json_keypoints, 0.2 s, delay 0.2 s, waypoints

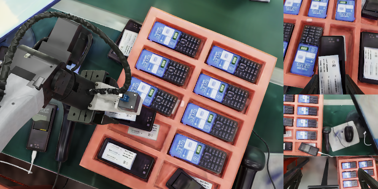R 277 -248 322, 48 -2 -88, -2 -100 1, 93. L 400 74 114, 7 -60 -80, -100 -9 -1, 46. Camera 282 -24 815, 23 8 -97, 34 -94 0
{"right": {"points": [219.7, -245.6, 427.2, 277.8, -191.3, 321.0, 275.9, -304.4, 322.4]}, "left": {"points": [391.5, 146.1, 209.7, 366.8, 71.3, 113.3, 432.5, 77.4, 114.3]}}

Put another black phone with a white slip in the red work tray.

{"right": {"points": [219.6, -245.5, 427.2, 277.7, -191.2, 321.0, 275.8, -304.3, 322.4]}, "left": {"points": [393.0, 127.8, 211.7, 361.2, 52.3, 119.7, 416.7, 50.2, 119.0]}}
